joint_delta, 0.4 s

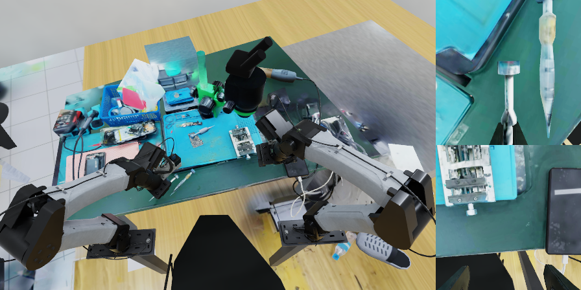R joints 36 67 53 -58 11 30, 215 -190 129, 36 3 -93, 9 -100 0, 70. L joints -33 69 29 -33 4 12, 182 179 17, 21 -21 -95, -72 -70 0, 9. Camera -180 -2 837, 54 -2 -84, -6 -100 -1

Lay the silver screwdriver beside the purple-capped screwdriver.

R500500500500500500501 L504494493514509507491
